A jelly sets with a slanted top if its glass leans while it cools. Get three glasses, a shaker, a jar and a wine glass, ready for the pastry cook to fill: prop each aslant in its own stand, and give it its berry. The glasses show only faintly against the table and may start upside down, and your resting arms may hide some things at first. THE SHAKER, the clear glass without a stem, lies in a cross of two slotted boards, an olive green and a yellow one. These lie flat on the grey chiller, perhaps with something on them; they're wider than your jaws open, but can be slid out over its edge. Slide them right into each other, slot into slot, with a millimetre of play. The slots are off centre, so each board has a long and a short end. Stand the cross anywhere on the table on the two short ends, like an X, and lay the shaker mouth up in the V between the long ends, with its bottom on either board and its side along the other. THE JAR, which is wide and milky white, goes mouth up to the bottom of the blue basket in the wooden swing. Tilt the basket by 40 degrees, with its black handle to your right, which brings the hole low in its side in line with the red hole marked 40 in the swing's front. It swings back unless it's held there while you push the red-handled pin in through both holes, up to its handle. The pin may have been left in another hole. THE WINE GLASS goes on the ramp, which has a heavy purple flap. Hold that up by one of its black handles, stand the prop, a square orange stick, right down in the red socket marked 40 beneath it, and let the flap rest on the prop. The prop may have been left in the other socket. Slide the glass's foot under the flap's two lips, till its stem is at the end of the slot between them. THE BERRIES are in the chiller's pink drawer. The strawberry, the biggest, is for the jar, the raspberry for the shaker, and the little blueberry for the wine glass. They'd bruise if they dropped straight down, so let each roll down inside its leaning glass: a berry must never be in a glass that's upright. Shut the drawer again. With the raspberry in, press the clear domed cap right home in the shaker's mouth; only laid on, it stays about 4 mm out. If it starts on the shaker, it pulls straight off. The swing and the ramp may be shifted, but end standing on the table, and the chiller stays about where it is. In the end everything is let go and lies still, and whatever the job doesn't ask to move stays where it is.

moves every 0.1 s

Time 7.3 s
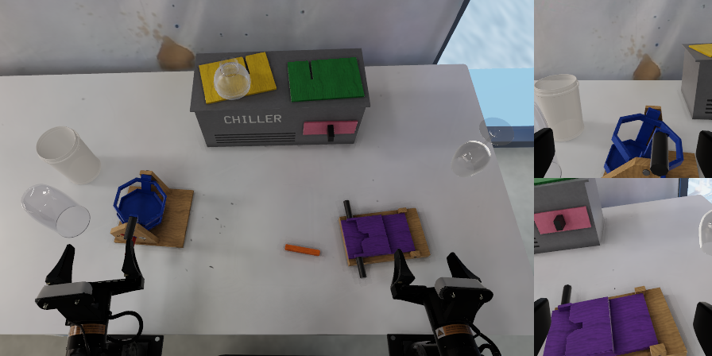C563 R571679300498529596599517497100 L419664303489511599599507511100

R494505500493497502460 L505498503497502493460
R487510500486494503460 L509496505494504487460
R477518500474490504460 L517493510489505476460
R469522499467487504468 L524492514485506468467
R464527498462487499481 L530493519481505463480
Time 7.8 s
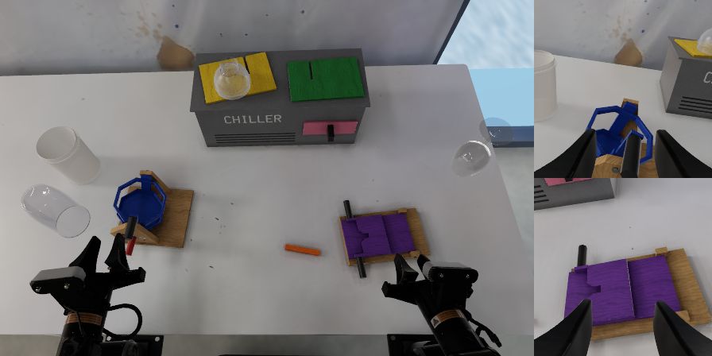C563 R563686300486556582598521502039 L424662306498526597599485506037

R462530497461487495493 L534494521479504462493
R463533496463490487500 L538497523476502463500
R465535496467492481500 L541499523474501464500
R473530497477495481500 L546504524472498466500
R479525497484496483500 L549507524470496468500
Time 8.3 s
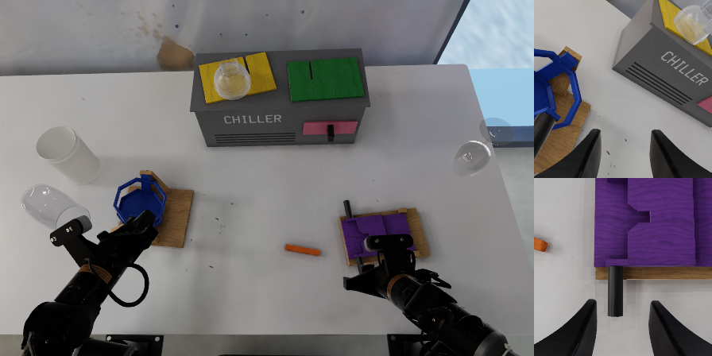C563 R549699298490589544599507508035 L440662316522553582580442517034

R489514499492498489500 L552512523468494472500
R495506501497498494500 L555516521467493474500
L562522517465491476500
L566527514464489478500
L568533508463488482500
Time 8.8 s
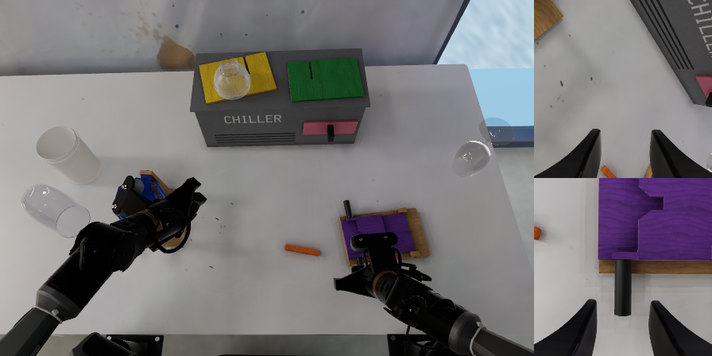C563 R547702297495592539600501509035 L463671325535577553555437555034

L569537504463487485500
L568540497464486490500
L567543492465485493500
L563546484466485496500
L561548480467485499500
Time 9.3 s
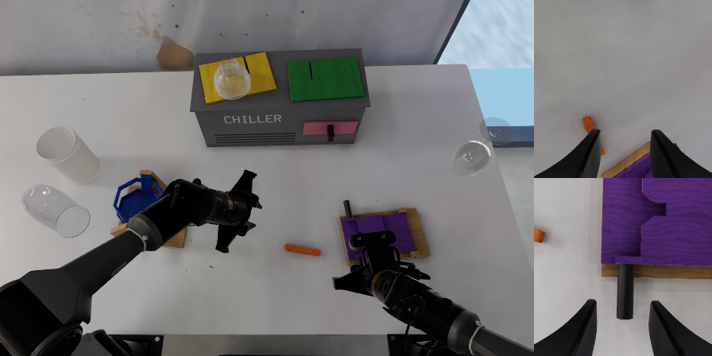C563 R546702298495592539599501511035 L490688323537591520535466588034

L555548475470486501500
L551547472472486503500
L537537475478489504500
L527527480484491503500
L514514486490495502500
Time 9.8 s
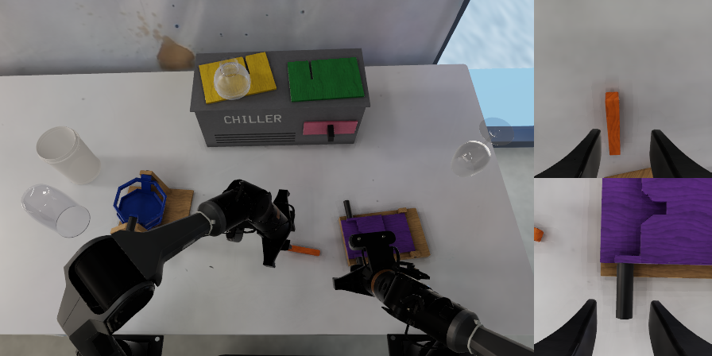C563 R546702298495592539599500511035 L506704316532595498521495598034

L507506492494497501500
L503501494497499501500
L502501495
L502501495
L501501496
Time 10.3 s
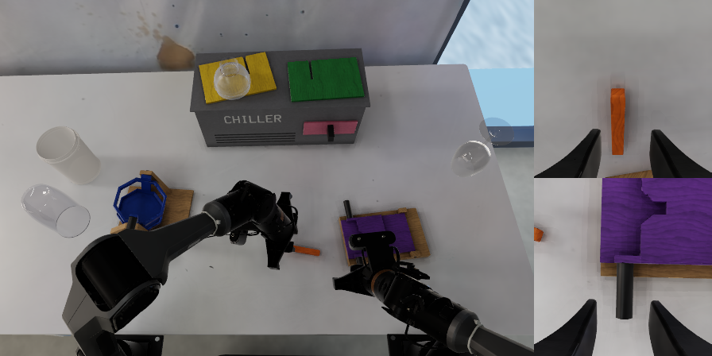C563 R546702298496592539599500511035 L508705315532595497519497598034

L501501497
L500501497
hold
hold
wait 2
R501508502 L503508498
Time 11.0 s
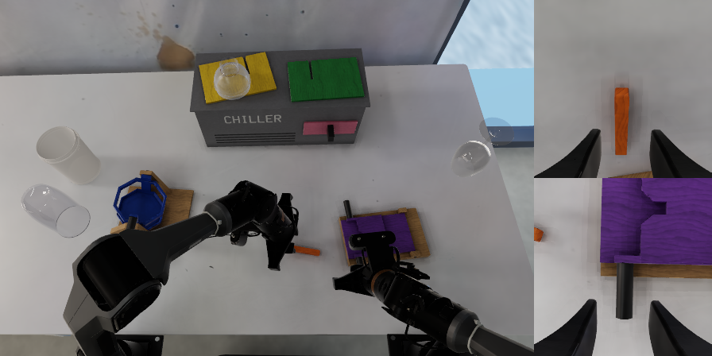C563 R547702298496592539599500511035 L508705314531595495519498598034

R502516505500501500500 L505516496
R502522507 L507522496
R501524508 L508524498
R499520506 L506521500
R499516505 L505517501
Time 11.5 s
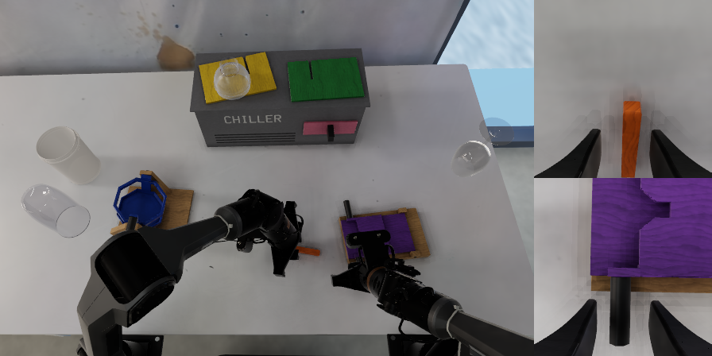C563 R547709301497592539599498510035 L510713312530595494519500598034

R499511502 L503510501
R500507500 L501505501
R501504498499501501465 L500503501501501499466
R502503497499501501465 L500502501501501499466
R502503497499501501480 L500502502501501499481
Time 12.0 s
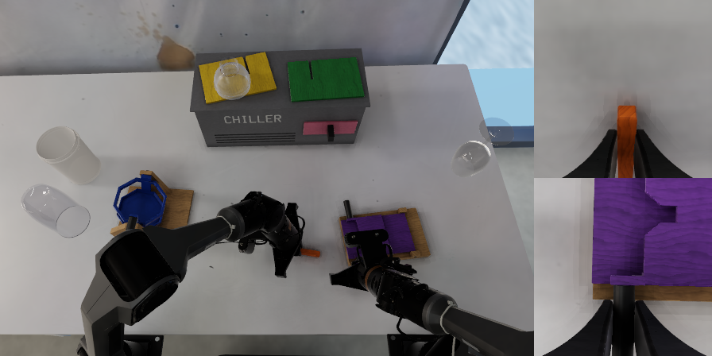C563 R546711302497592539599499511014 L511714312531595494520500598011

R502503497499501501487 L499502502501500499489
R502503497499501501487 L499502502501500500489
R502503497499501501487 L499502501501500500489
R502503497 L499489501
R502503497 L499477501
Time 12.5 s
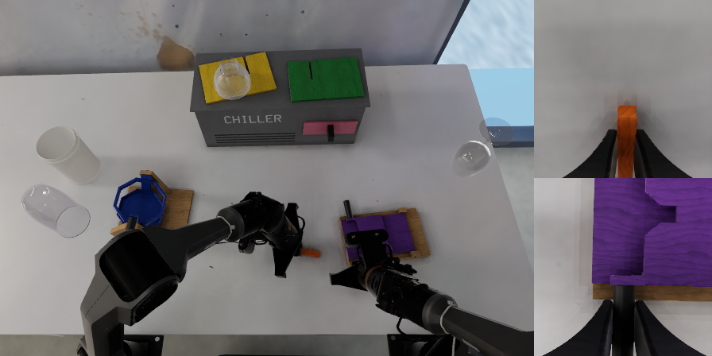C563 R546711302497592539599499511014 L511714312532595494520499598011

R502503497 L498468501
R502503497 L498462502
R502503497 L499470502
R502503497 L499481502
R502503497 L499489502
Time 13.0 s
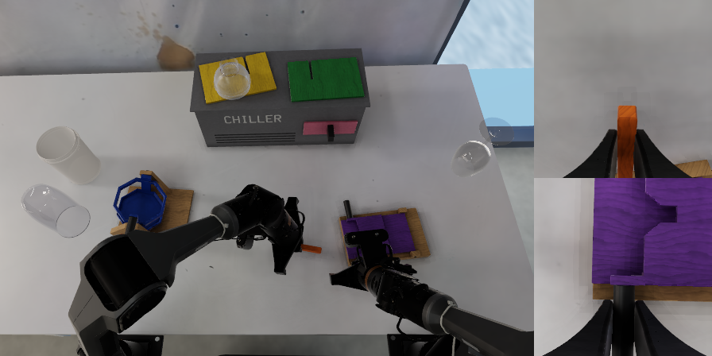C563 R546711302497592539599499511014 L511706312532595495520499598011

R502503497 L499491502
R502503497 L500491502
R502503497 L499491502
R502503497 L500492502
R502503497 L500495501
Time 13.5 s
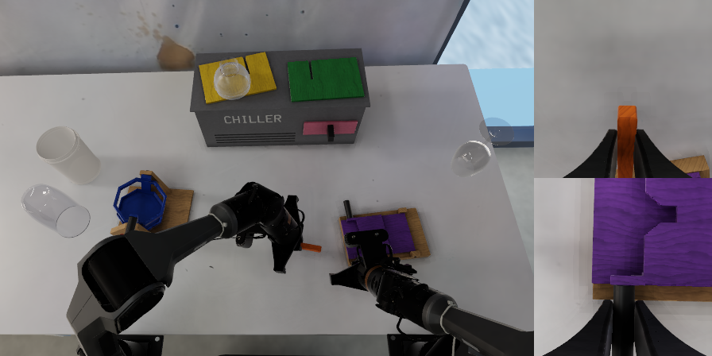C563 R546711302497592539599499511014 L511704313532595495520499598011

R502503497 L500498501
R502503497
R502503497
R502503497
R503494497 L501501507505505499490
R504485498 L502501514511510498490
R506475498 L504501525520518497490
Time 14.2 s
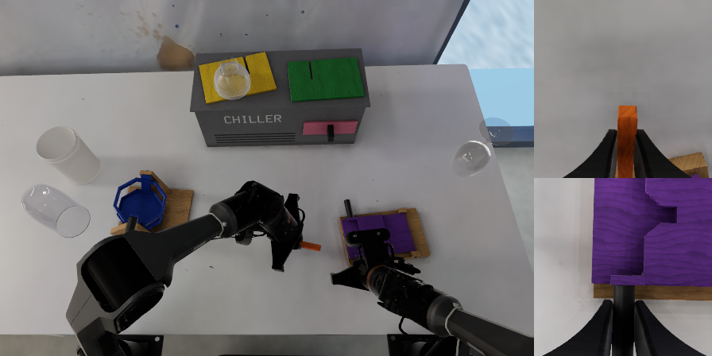C563 R547708302496592539599500511014 L511704314532595498526494596011

R508469499 L506501532526523496490
R511468499 L506500535529527497490
R514468499 L506500534530528498490
R517470500 L507497533530528500490
R520471500 L507496532531527501490
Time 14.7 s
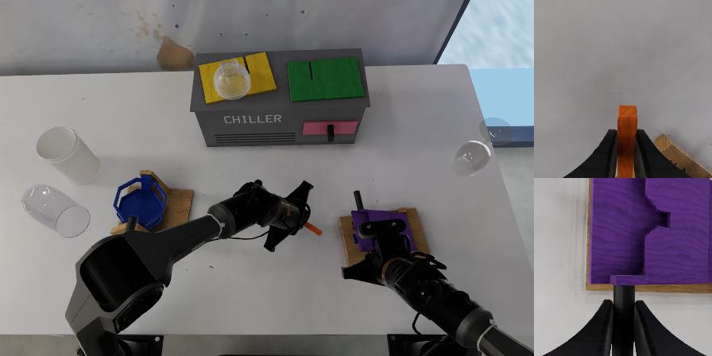C563 R551696302495592539599501511014 L514703328539590520556460572011

R523473500 L508493530531527502490
R526475500 L508493529531527503490
R525480500 L508491527532527504490
R524484500500501498490 L508491526532527505490
R517491499 L509491524532526505490
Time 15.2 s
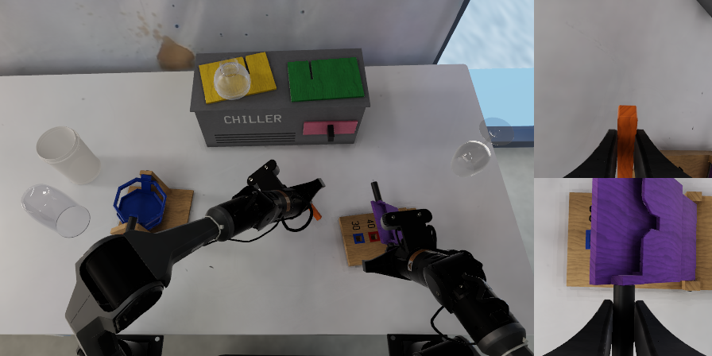C563 R559688303494592539599501511014 L517699339546579539577442526011

R511496498 L511491522532526506490
R507500498 L512492518532526506490
R506501497 L514493514532526507490
R505501497 L516495509532526506490
R505501497 L518496505531527506490
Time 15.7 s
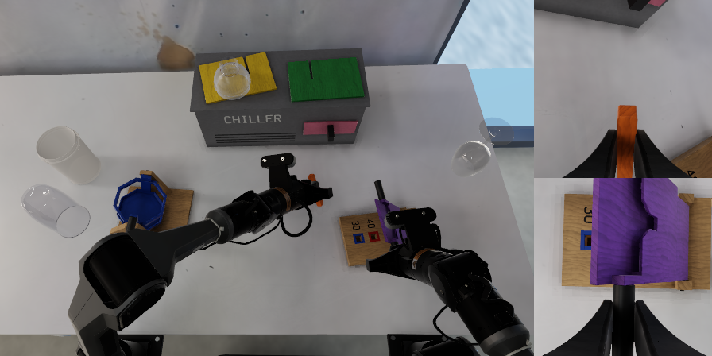C563 R560687303495592539599501511014 L522694345557564552581449473011

R505501498 L521497497530528504490
R505501498 L523498491529529504490
R504501498 L524499482528531502490
R503502498 L525500476527532502490
R503502498 L525501467526533500490
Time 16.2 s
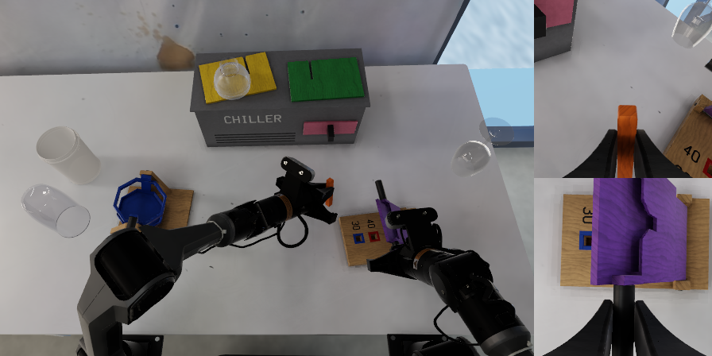C563 R560686303495592540599500511014 L531692341575548546562472427011

R503502498 L524501461525534499490
R503502498 L521502453523535497490
R503502498 L519503447521535495490
R502502498 L525504449516531495490
R502502498 L532504454512527495490
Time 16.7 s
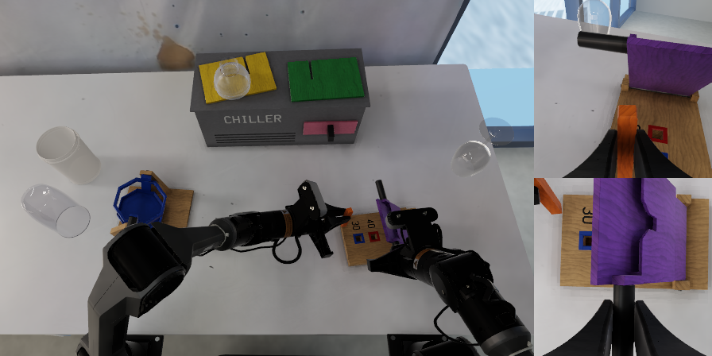C563 R560686303495592540599500511014 L540693324591535520523496403011

R502502498 L540504471507517496490
R502502498 L546500484503510496490
R502502498 L542499493501505497490
R502502499 L534501498
R502502499 L520504498
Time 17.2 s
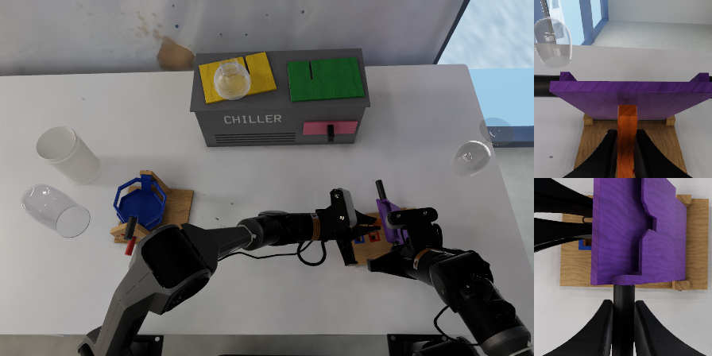C563 R560686303495592540599500511014 L555693320594531511511502401011

R502502499 L510505497
R502502498 L504504496
R502502498 L503502495
R502502498 L503502496
R502502499 L502501497
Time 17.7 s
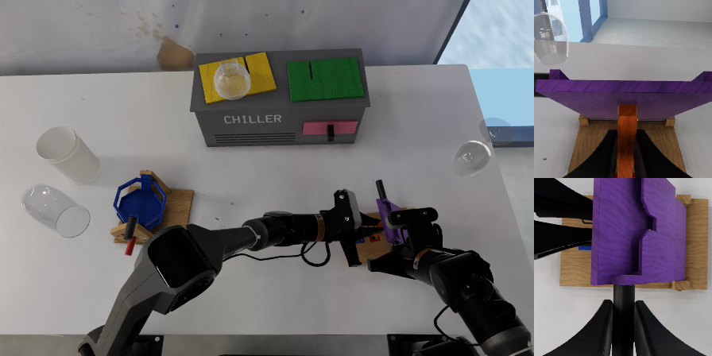C563 R560686303495592540599500511014 L556694320594532510511501401011

R502502499 L501499498
R502502499 L500498499
R502502498 L500498499
R502502498
R502502499
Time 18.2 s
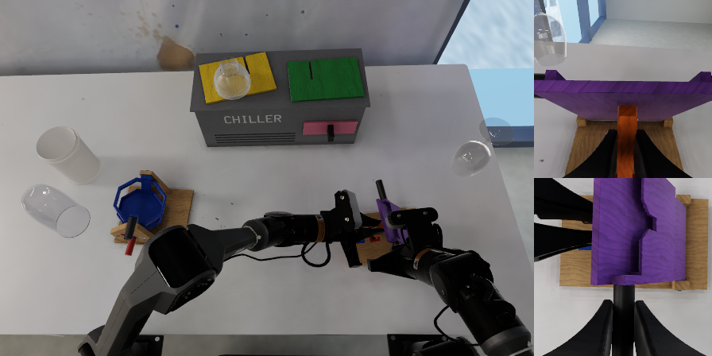C563 R560686303495592540599500511014 L557694319594532510510501401011

R502502499
R502502499
R502502499 L499503500
R502502498 L499506500499499499490
R502502498 L499507500
R501502498 L498508500
R501502499 L498509499
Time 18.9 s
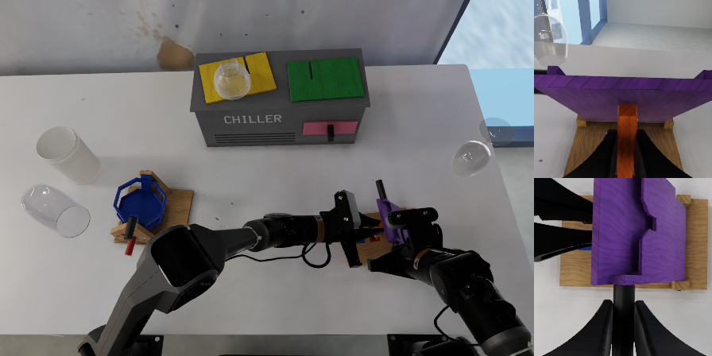C563 R561686303495592540599500511014 L557695319595530510511499401011

R501502499 L498511499
R501502499 L498513499
R502502498 L498513499
R502502498 L498513500
R501502498 L498513500
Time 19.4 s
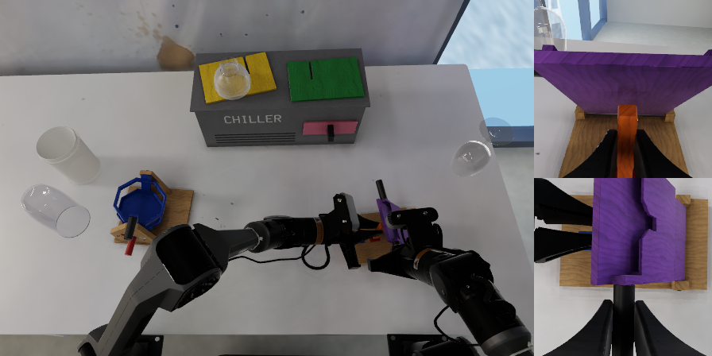C563 R561686303495592540599500511014 L557698319595530510511499401011

R501502499 L498512500
R501502499 L498515500
R501502499 L498517500
R501502499 L498519500
R500502499 L498519500500499504490
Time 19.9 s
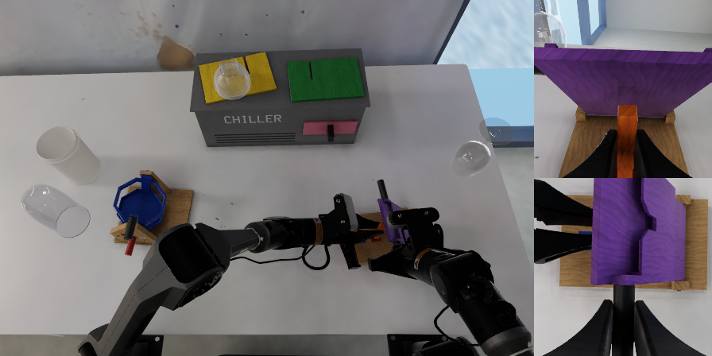C563 R561686303496592540600500510014 L557698319596527510511499401011

R500502499 L497519499500499504490
R500501499 L497519499500499505490
R500501499 L497519500500499505490
L497519500499499505490
L497519500499499505490
L497519500499499505490
L497519500499499505490
L497513500499499505490
L497507500499499505490
L497502500499499505490
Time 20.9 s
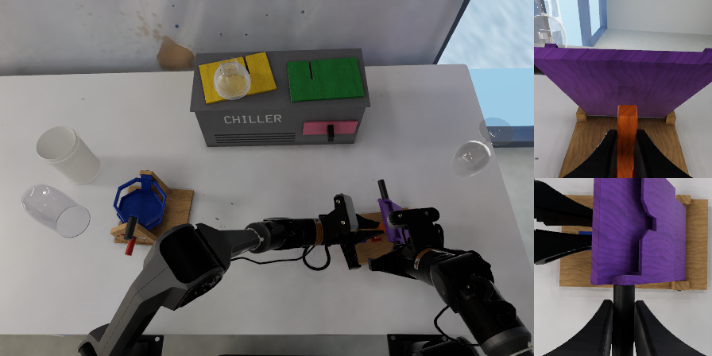C563 R561686303496592540600500510014 L557698319596527511511499401011

L498498500500499505490
L498492500500500504490
L499488499500500503490
L499491499
L499496500
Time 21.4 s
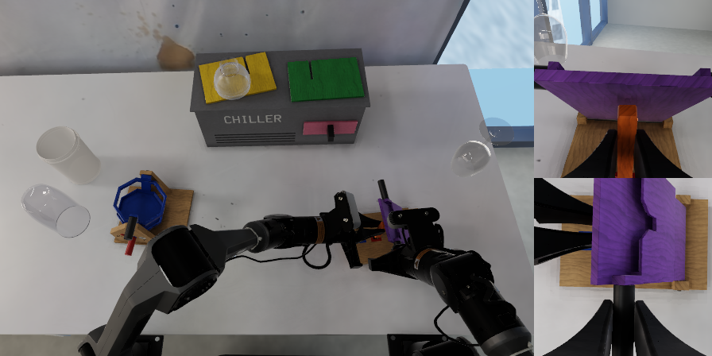C563 R561686303496592540600500510014 L557695319595530511512498401011

hold
hold
hold
hold
hold
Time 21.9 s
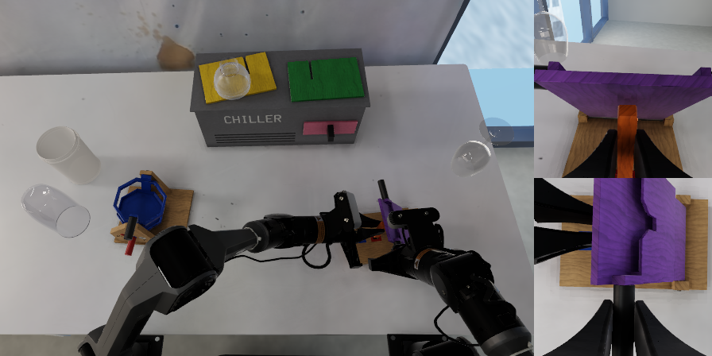C563 R561686303496592540600500510014 L557695319594531511512499401011

hold
hold
L499502502500501500490
L498504503
L498506503
L499506503
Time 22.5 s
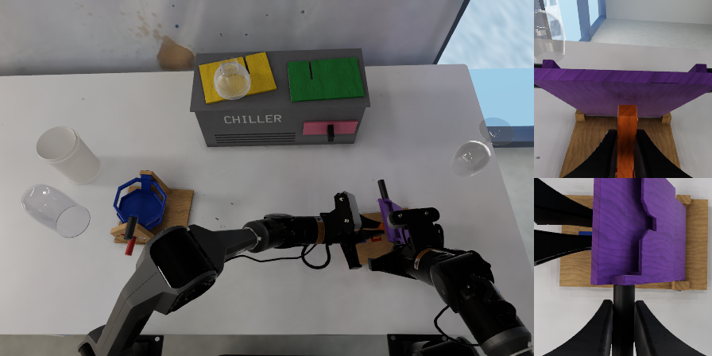C563 R561686303496592540600500510014 L557695318594532510510500401011

L499509503
L499510503
L500510503
L500509503
L500510504
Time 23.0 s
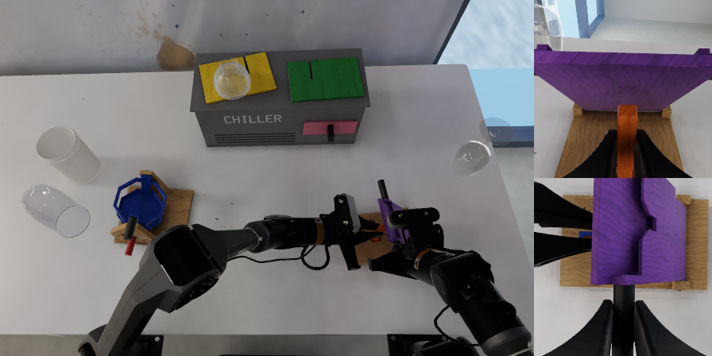C563 R561686303496592540600500510014 L557697318594532509510499400011

L499512504
L499515504
L498517504
L498519504
L497519503
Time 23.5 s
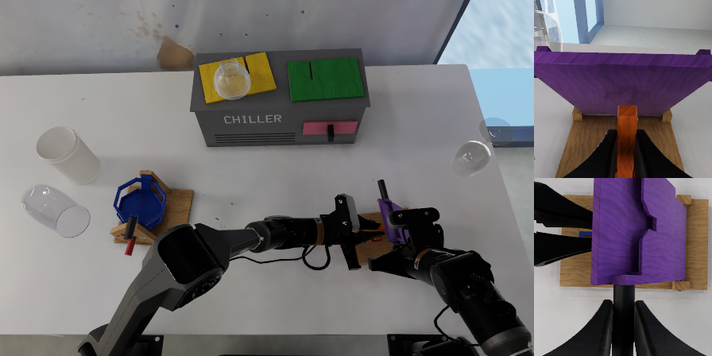C563 R561686303496592540600500510014 L557697318595528509509500400011

L497519503
L496519503499499503490
L496519503499499503490
L496519503499499503490
L496518503499499503490
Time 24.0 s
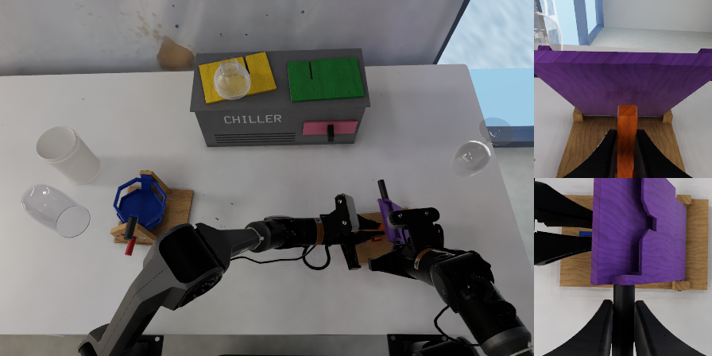C563 R561686303496592540600500510014 L557698319596528509509500400011

L496517502499499504490
L496518502499499504490
L497512502499499504490
L497506502499499504490
L498500501499499504490
L499495500499500504490
L500490500
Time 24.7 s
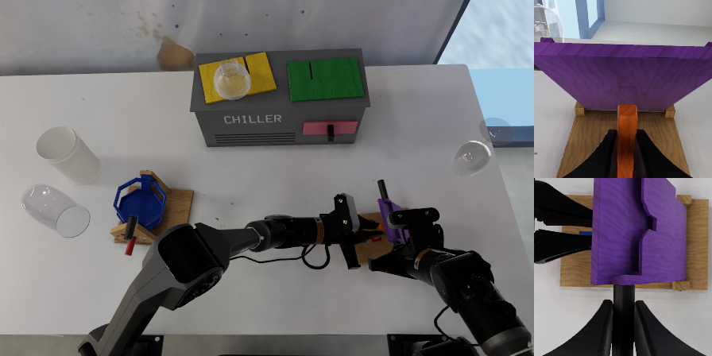C563 R561686303496592540600500510014 L557699319595531509510499400011

L500483499
L500484499
L500484499
L500485500
L500484500
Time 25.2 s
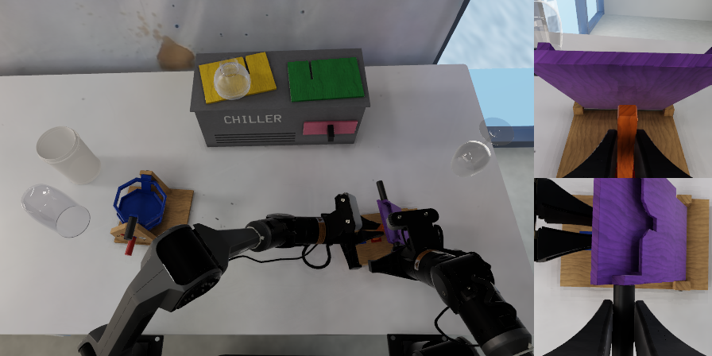C563 R561687303495592540599500511014 L557699319594533509510499400011

L500484500501500497490
L500485500
L500485500501500497490
L500484500501500497490
L500487500
L500493500
hold
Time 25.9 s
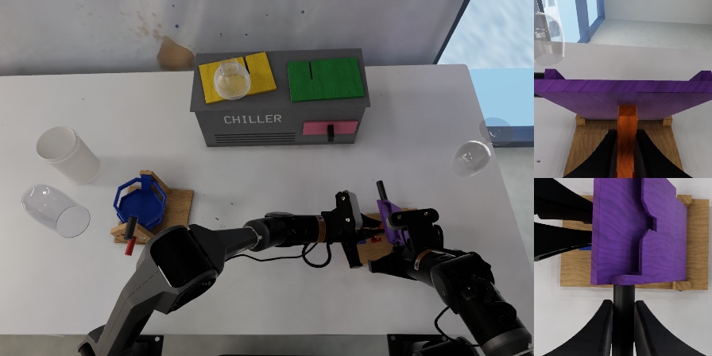C563 R561687303495592540599500511014 L557695319594532509510500400011

hold
hold
hold
hold
L499503500
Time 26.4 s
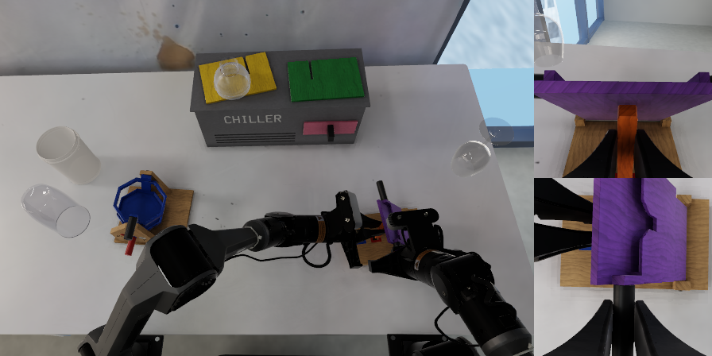C563 R561687303495592540599500511014 L557694319595531509509500400011

L498506501500498500490
L499506500
L499507500
L500508499
L500510499
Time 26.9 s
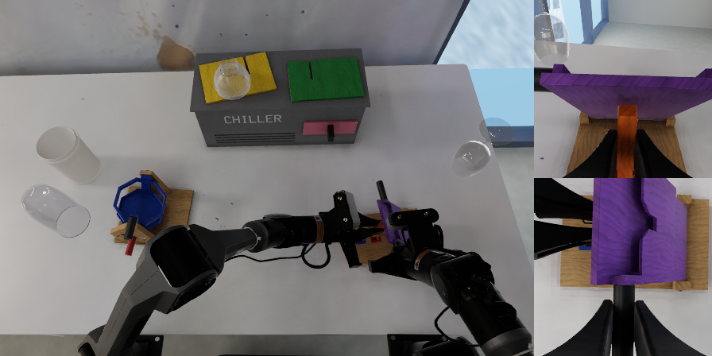C563 R561687303495592540599500511014 L556695319595530511512499401011

L500513498
L500514498
L500515498
L500515498
L500514498
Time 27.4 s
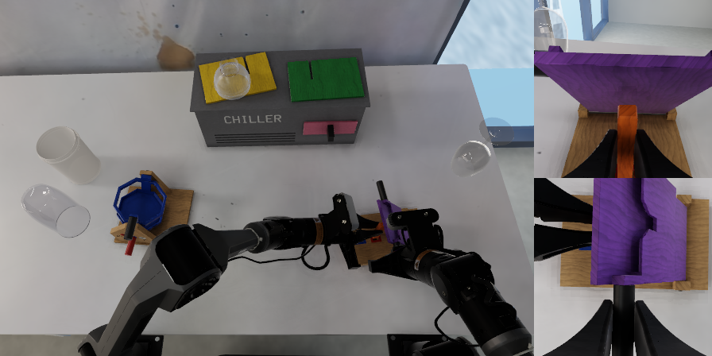C563 R561687303495592540599500511014 L556698319595530511512499401011

L500515499
L500517499
L500519499
L500517499
L500512499
